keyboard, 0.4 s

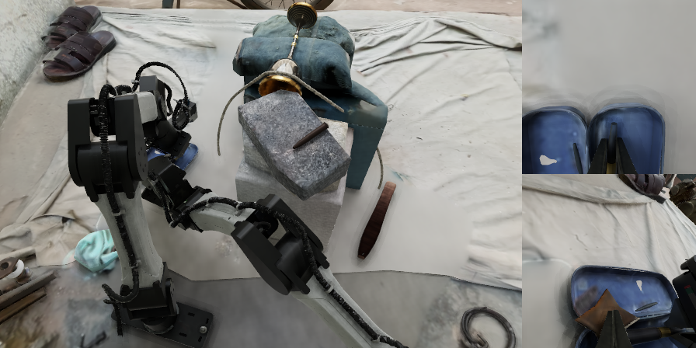R -278 747 527, -56 42 72, 55 -45 70, 0. L -221 760 601, 14 95 27, 88 1 -47, 9. Camera 782, 0 82 57, 100 1 0

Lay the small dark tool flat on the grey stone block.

R> a1 r1 L> d7 r34 w15 x9
